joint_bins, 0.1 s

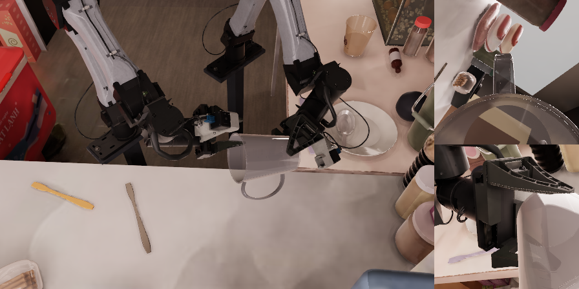R joints -6 75 39 1 -60 -2, 330 -110 187, 51 81 -29, 67 -58 -47, 47. L joints -16 117 64 33 64 -104, 411 -59 137, 14 -98 -16, 55 -5 83, 82. Camera 670 -468 777, -47 41 -79, 70 71 -4

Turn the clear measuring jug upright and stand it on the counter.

128 128 128 128 128 128 128 128 128 128 128 128 128 115
